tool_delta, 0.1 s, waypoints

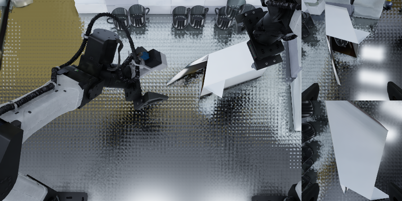R 224 708 393, -12 98 15, 33 19 -93, 93. L -1 723 313, 86 50 12, 14 -2 -99, 93. Camera 852, -3 94 34, 100 4 0

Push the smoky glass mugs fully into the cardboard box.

done
